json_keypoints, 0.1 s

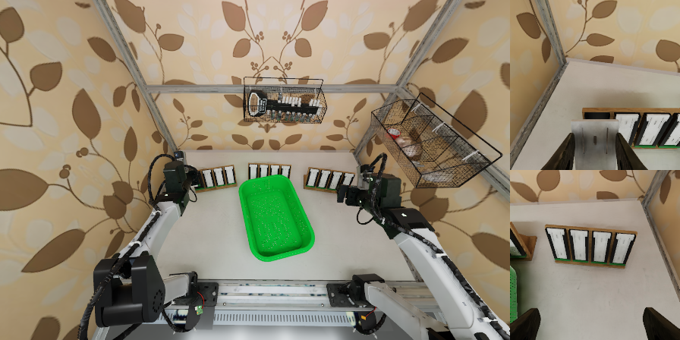R 318 -305 228, 78 -7 -63, -8 -100 0, 94. L 422 359 216, 88 19 -44, 21 -98 0, 38. Camera -47 61 792, 63 1 -77, 1 -100 -1
{"right": {"points": [224.8, -297.4, 303.2, 322.5, -248.4, 227.6, 313.3, -362.3, 228.2]}, "left": {"points": [316.5, 336.0, 269.0, 427.9, 330.4, 216.0, 415.6, 387.1, 216.1]}}

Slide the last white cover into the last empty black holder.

{"right": {"points": [225.0, -297.5, 303.5, 322.7, -248.5, 227.9, 313.4, -362.6, 228.5]}, "left": {"points": [351.0, 342.9, 272.2, 467.8, 339.6, 233.8, 456.8, 392.5, 233.8]}}
